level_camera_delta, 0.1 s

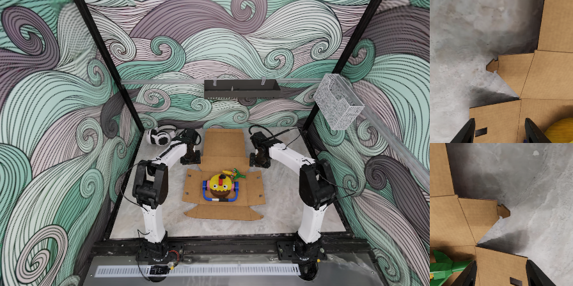R 221 812 528, -3 97 26, 99 6 -11, 50. L -126 804 543, 8 96 25, 100 -9 3, 50. Camera 890, -1 76 65, 100 1 0

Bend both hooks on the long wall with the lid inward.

R495493522507498505501 L498500520505501498500
